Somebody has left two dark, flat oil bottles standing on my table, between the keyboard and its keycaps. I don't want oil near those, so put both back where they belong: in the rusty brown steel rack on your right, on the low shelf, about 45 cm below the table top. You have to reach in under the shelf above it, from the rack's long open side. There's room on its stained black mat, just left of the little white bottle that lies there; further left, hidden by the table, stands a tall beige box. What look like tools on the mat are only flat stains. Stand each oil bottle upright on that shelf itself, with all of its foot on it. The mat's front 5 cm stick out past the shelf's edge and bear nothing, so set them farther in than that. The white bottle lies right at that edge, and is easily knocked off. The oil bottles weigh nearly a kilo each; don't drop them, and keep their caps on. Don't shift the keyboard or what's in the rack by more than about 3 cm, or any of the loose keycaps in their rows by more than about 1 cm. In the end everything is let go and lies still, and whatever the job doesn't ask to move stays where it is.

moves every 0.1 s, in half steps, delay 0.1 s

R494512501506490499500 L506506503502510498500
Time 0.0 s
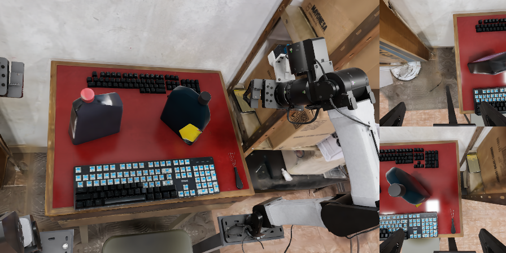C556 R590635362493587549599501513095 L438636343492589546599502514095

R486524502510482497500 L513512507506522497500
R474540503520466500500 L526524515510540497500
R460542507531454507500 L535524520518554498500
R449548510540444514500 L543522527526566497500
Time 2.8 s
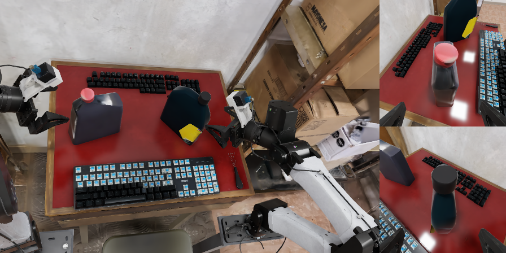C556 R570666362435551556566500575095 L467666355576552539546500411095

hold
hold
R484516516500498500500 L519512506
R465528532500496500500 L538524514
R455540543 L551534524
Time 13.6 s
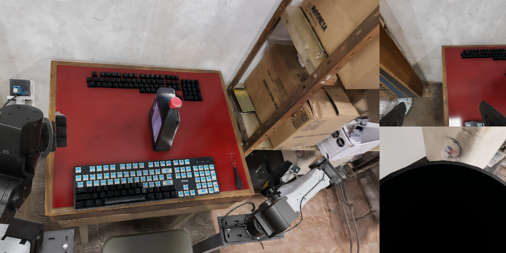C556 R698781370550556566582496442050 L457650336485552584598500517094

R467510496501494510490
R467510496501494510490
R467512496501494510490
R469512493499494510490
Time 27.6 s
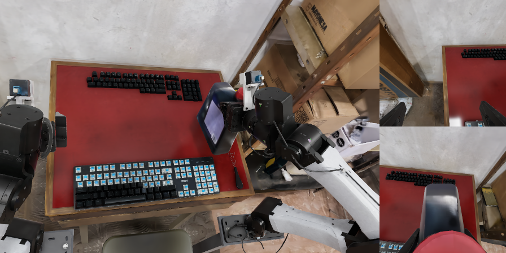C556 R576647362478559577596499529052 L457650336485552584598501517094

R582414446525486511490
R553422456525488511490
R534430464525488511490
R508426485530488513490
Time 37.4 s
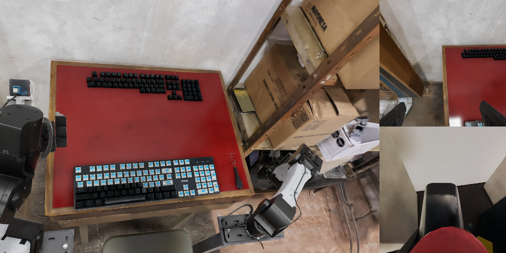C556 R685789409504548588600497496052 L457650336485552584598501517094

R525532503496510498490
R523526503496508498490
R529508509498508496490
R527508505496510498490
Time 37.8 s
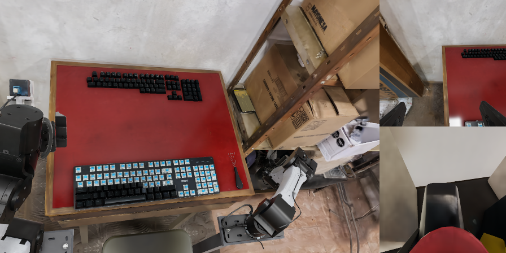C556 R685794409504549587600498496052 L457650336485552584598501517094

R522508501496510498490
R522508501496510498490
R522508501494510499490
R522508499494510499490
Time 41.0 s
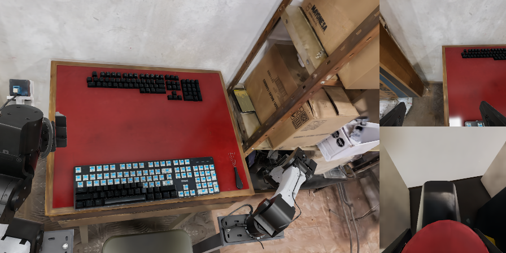C556 R687796408509551586600497491077 L457650336485552584598501517094

R513436438506498497500
R522412431509498493500
R522406427513496488500
R514414428513494488500
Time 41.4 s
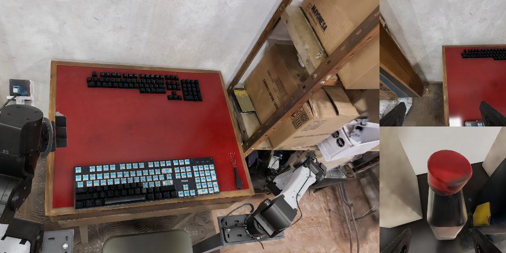C556 R684792393507555583599502490077 L457650336485552584598501517094

R506426431511492489500
R504438443511492491500
R503444453509492491500
R506456479509492493500
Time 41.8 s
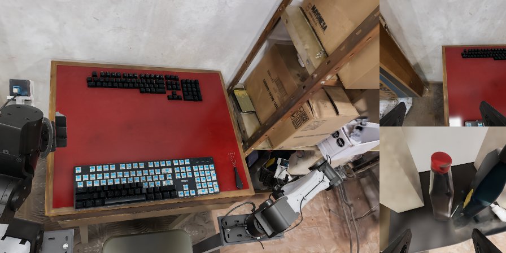C556 R685784379509553584599501490077 L457650336485552584598501517094

R506466497507492493500
R507474509507494493500
R505478509506496495500
R505480509506496497500
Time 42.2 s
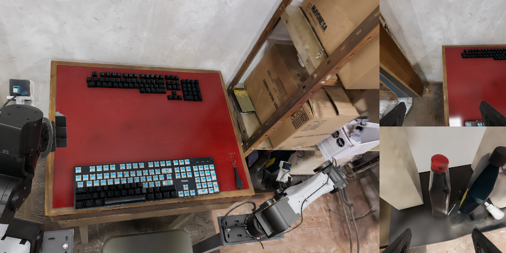C556 R685781376509552585600498490077 L457650336485552584598501517094

R505482509506496497500
R505484509
R505488506
R502494504
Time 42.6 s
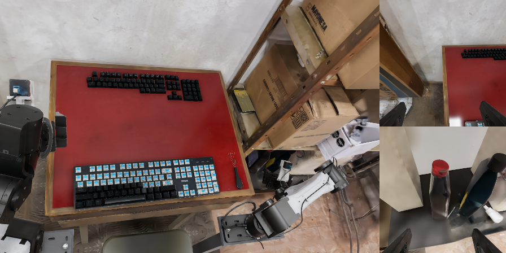C556 R686779377508550586600498492077 L457650336485552584598501517094

hold
hold
hold
hold
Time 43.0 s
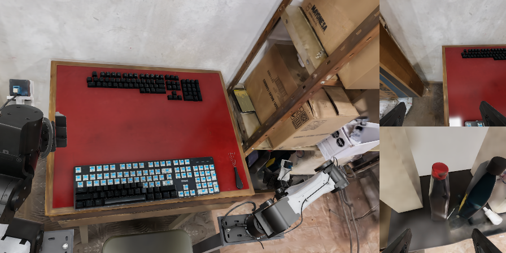C556 R686779377508549587600497492077 L457650336485552584598501517094

hold
hold
hold
hold
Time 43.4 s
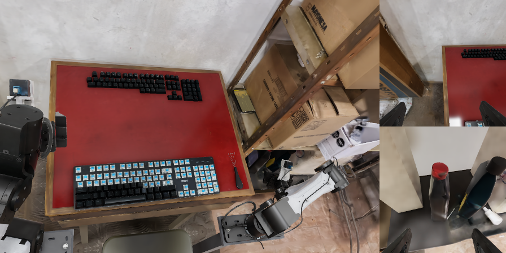C556 R686779377508549587600497492077 L457650336485552584598501517094

hold
hold
hold
hold
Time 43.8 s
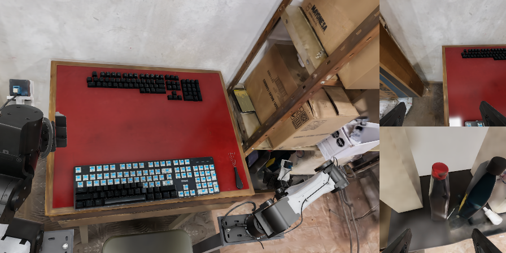C556 R686779377508549587600497492077 L457650336485552584598501517094

hold
hold
hold
hold
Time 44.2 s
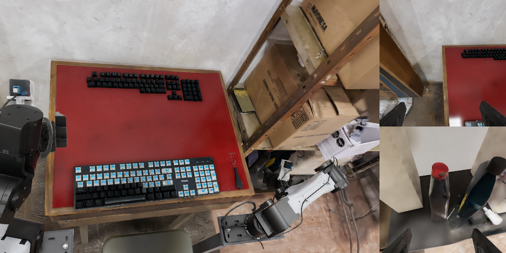C556 R686779377508549587600497492077 L457650336485552584598501517094

done
